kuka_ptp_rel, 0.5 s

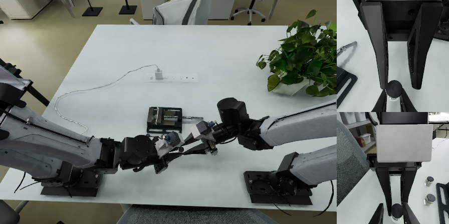R joints 49 86 18 36 -57 -27, 84 -37 99, -33 90 -28, 94 34 -2, 29. L joints -82 90 21 39 -11 -7, 83 -16 67, 30 -82 -49, -94 -35 0, 20. Camera -83 5 563, 56 3 -83, 3 -100 -1

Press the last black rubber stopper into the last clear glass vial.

R: PTP_REL {A1 0.01, A2 0.06, A3 0.02, A4 0.13, A5 0.00, A6 0.01}
R: GRIP(29.4)
L: PTP_REL {A1 0.00, A2 0.00, A3 0.00, A4 0.10, A5 0.00, A6 0.00}
L: GRIP(7.6)
